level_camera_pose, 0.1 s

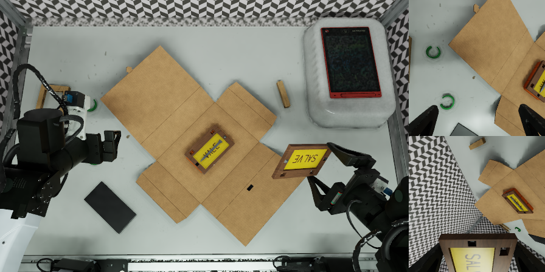R 246 601 96, -41 55 73, -29 68 -67, 80. L -238 659 174, 18 81 56, 98 -13 -12, 91. Camera 851, 1 97 25, 100 -1 0
R561650274459555573471568433080 L440665293518581556598487488091

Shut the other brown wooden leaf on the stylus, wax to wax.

R554638279449536578472579445065 L448662291532576557594469487092
